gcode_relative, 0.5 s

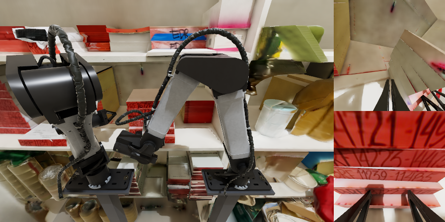R 197 73 62, 96 0 -29, 1 -100 4, 74. L 257 263 124, 87 -45 -22, -33 -84 43, 6. Camera -249 2 430, 87 0 -49, 1 -100 0

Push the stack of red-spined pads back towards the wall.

T1 G91 G1 X-25.4 Y-6.8 Z-19.3 A1.0 B6.4 C1.1 S74.8
T2 G91 G1 X0.0 Y0.0 Z0.0 A0.0 B0.0 C0.0 S7.2
